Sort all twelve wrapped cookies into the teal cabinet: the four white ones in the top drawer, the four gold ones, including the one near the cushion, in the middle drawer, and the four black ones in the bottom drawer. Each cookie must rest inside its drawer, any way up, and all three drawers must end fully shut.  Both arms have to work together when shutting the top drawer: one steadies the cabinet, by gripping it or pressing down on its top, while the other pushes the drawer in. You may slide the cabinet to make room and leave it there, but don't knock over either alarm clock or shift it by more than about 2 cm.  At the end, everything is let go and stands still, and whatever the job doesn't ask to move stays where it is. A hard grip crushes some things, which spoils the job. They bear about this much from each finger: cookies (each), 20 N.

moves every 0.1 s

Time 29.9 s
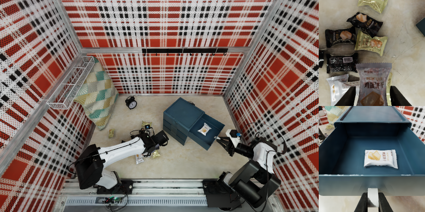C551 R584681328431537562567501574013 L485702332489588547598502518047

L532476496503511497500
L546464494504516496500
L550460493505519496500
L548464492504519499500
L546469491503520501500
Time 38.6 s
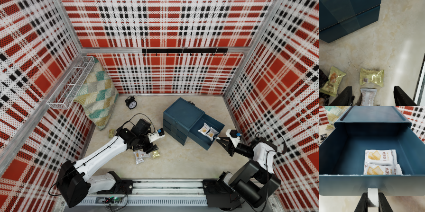C551 R584681328431537562567501574013 L491691325551584518533500406058

L461526485499512503504
L463526484498512503500
L465524484498511503500
L475518483498510502500
L480515483498509501500
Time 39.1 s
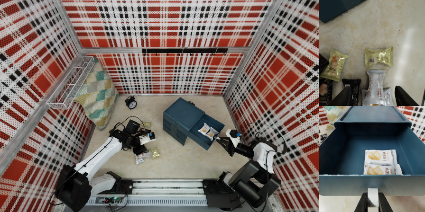C551 R584681328431537562567501574013 L478699325548587514526502403061

L483513483498508500500
L483513484498507500500
L485512484497506500500
L488510484497505499500
L490509484497504499500
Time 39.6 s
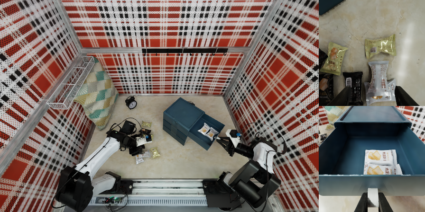C551 R584681328431537562567501574013 L472703324546588513520504402061

L491509484496504499500
L492508484496504499500
L492508485496503499500
L493509484495503498500
L495508483495502498500
